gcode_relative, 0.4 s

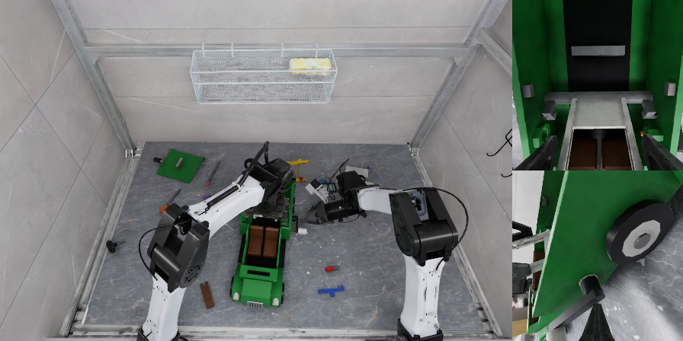R 375 -83 50, -2 88 -48, 38 -44 -82, 0. L 366 36 110, 26 -4 -96, -14 -99 0, 81. Camera -111 65 899, 63 0 -78, 0 -100 0

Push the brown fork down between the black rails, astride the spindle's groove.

T2 G91 G1 X-15.7 Y8.6 Z29.3 A0.0 B-0.5 C1.1 S81.7
